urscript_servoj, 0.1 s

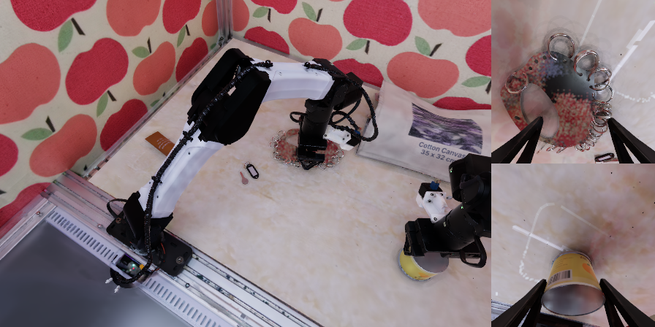R joints 18 96 62 -55 0 -11, 273 -217 55, -1 0 -100, 49 -87 0, 74. L joints -26 135 110 -66 0 39, 405 106 18, -2 1 -100, -91 -41 2, 91. Camera -96 -13 696, 47 29 -83, 52 -86 -1
servoj([0.3070, 1.6810, 1.0798, -0.9663, 0.0001, -0.2007]) # right
rq_move(51) # right
servoj([-0.4544, 2.3566, 1.9263, -1.1550, 0.0071, 0.6845]) # left
rq_move(2) # left

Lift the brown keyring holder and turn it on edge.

servoj([0.3034, 1.6878, 1.0791, -0.9722, -0.0030, -0.1999]) # right
rq_move(162) # right
servoj([-0.4537, 2.3670, 1.8784, -1.1004, 0.0295, 0.6771]) # left
rq_move(1) # left
